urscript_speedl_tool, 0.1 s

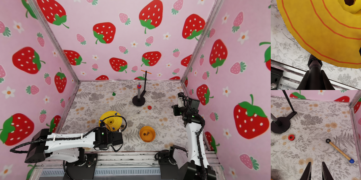R 286 690 419, -9 66 75, 99 0 11, 20. L -189 798 224, -11 93 34, 93 -2 36, 22. Camera 898, -1 77 64, 100 1 0

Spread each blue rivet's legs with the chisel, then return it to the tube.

speedl(in_tool([0.000, 0.000, 0.000, 0.00, 0.00, 0.00]), a=5) # right
rq_move(201) # right
speedl(in_tool([0.000, 0.000, 0.003, 0.00, 0.00, 0.00]), a=5) # left
rq_move(224) # left
